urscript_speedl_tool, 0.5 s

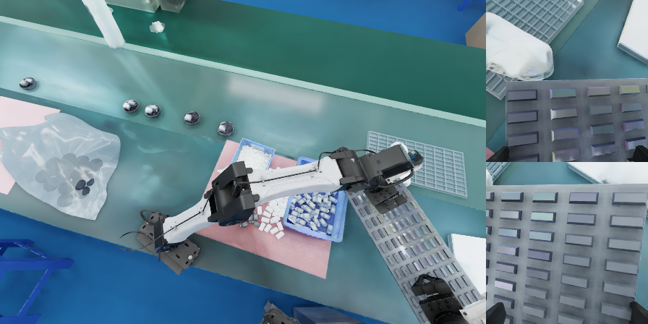R 449 642 -57, 39 79 47, 49 26 -83, 95. L 387 633 205, 71 71 4, 27 -22 -94, 95. Camera 798, 0 91 41, 100 0 0

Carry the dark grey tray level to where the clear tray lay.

speedl(in_tool([-0.003, 0.001, 0.004, 0.00, -0.01, 0.00]), a=5) # right
rq_move(1) # right
speedl(in_tool([-0.005, -0.010, 0.003, 0.01, 0.00, -0.02]), a=5) # left
rq_move(0) # left
